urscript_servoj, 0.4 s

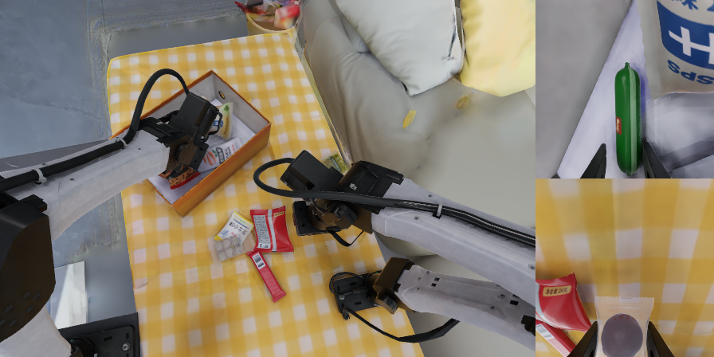R joints 38 78 46 -56 0 41, 165 -177 55, 3 3 -100, -4 -100 -3, 41. L joints -38 121 82 -31 -25 -2, 411 86 23, 50 15 -85, -41 -83 -39, 30. Camera 90 -17 612, 32 -15 -93, -19 -98 9
servoj([0.6716, 1.3540, 0.7975, -0.9823, 0.0045, 0.7209]) # right
rq_move(140) # right
servoj([-0.6577, 2.1178, 1.4333, -0.5443, -0.4320, -0.0330]) # left
rq_move(171) # left

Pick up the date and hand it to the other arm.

servoj([0.6731, 1.3179, 0.9160, -1.1027, 0.0049, 0.7223]) # right
rq_move(149) # right
servoj([-0.6575, 2.0809, 1.5039, -0.6313, -0.4334, -0.0327]) # left
rq_move(157) # left
